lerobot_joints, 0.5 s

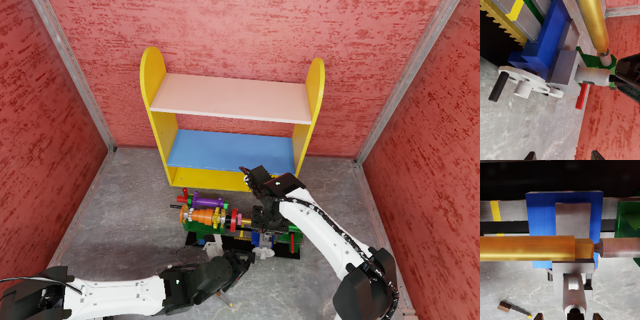R joints 34 101 93 -78 1 39, 284 -119 175, 8 2 -100, -9 -100 -3, 33. L joints -68 85 42 13 -19 -96, 203 -63 152, 60 -64 -48, 27 -41 87, 36. Camera -60 -33 882, 66 0 -75, 4 -100 3
{"right_j1.pos": 33.6, "right_j2.pos": 100.7, "right_j3.pos": 93.0, "right_j4.pos": -77.7, "right_j5.pos": 1.2, "right_j6.pos": 38.7, "right_grip.pos": 35, "left_j1.pos": -68.5, "left_j2.pos": 84.6, "left_j3.pos": 41.6, "left_j4.pos": 12.5, "left_j5.pos": -18.9, "left_j6.pos": -96.0, "left_grip.pos": 39}

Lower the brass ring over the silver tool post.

{"right_j1.pos": 33.7, "right_j2.pos": 100.3, "right_j3.pos": 93.2, "right_j4.pos": -78.5, "right_j5.pos": 1.9, "right_j6.pos": 38.8, "right_grip.pos": 35, "left_j1.pos": -68.5, "left_j2.pos": 84.6, "left_j3.pos": 41.6, "left_j4.pos": 12.5, "left_j5.pos": -18.9, "left_j6.pos": -96.0, "left_grip.pos": 39}
